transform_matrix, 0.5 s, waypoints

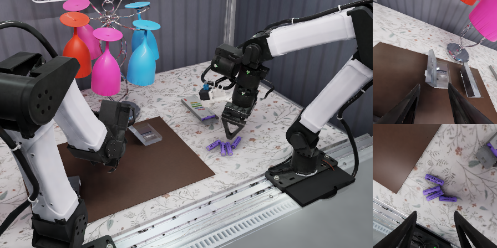R 167 -201 76, 14 11 -98, 62 -79 0, 67. L 300 138 72, 89 -6 -46, 9 -95 30, 51. Camera -498 322 621, 74 -42 -54, -49 -87 0
right matrix: 0.772 0.619 0.145 0.167 0.608 -0.786 0.114 -0.201 0.184 0.000 -0.983 0.076; gripper: 0.067
left matrix: 0.449 0.093 0.889 0.300 0.309 -0.949 -0.057 0.138 0.838 0.300 -0.455 0.072; gripper: 0.051

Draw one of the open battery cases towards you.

right matrix: 0.408 0.911 0.058 0.173 0.899 -0.412 0.149 -0.198 0.160 -0.008 -0.987 0.046; gripper: 0.066
left matrix: 0.449 0.086 0.889 0.318 0.332 -0.940 -0.077 0.134 0.829 0.330 -0.451 0.060; gripper: 0.046
